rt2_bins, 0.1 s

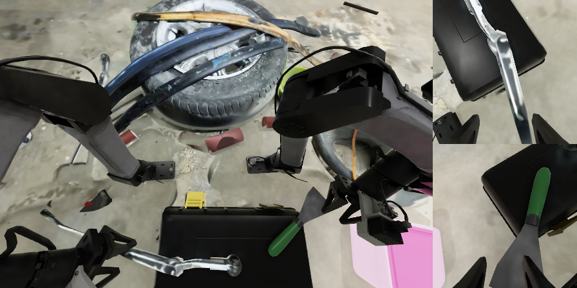R -163 -310 181, -61 36 -71, 60 80 -10, 43. L -213 212 185, -22 -50 -84, -82 55 -11, 62. Camera -77 6 568, 30 -6 -95, -7 -100 4

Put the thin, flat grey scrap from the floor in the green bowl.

0 132 123 127 128 126 136 139 132 132 127 130 124 120 67
